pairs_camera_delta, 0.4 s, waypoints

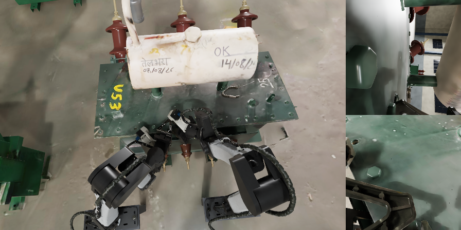R -4 49 835, -77 -13 63, 48 -77 43, 37. L -18 48 831, 30 -80 51, 3 -53 -85, 76. Camera 803, -1 -38 -92

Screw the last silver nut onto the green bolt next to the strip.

R: position x=-2 y=-13 z=-3 rotation rx=+1.7 ry=-8.6 rz=-15.9 grip=+9 | L: position x=+0 y=-1 z=-5 rotation rx=+1.6 ry=+1.3 rz=-0.6 grip=-1
